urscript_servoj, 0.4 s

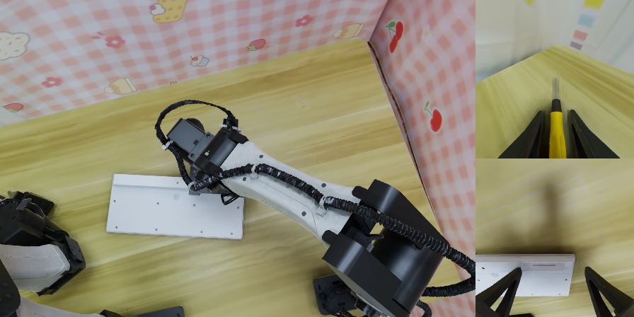R joints 42 110 73 -53 0 57, 253 -1 36, 1 0 -100, -24 -97 0, 93. L joints 29 116 20 68 -19 -9, 303 465 12, 57 70 -43, 77 -64 -1, 39. Camera 141 0 758, 22 -4 -98, -19 -98 0
servoj([0.7402, 1.9203, 1.2693, -0.9197, 0.0080, 0.9882]) # right
rq_move(2) # right
servoj([0.5145, 2.0187, 0.3557, 1.1919, -0.3308, -0.1562]) # left
rq_move(148) # left

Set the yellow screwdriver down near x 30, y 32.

servoj([0.7418, 1.9257, 1.2624, -0.9106, 0.0081, 0.9900]) # right
rq_move(0) # right
servoj([0.5161, 2.0196, 0.3533, 1.1915, -0.3252, -0.1621]) # left
rq_move(255) # left
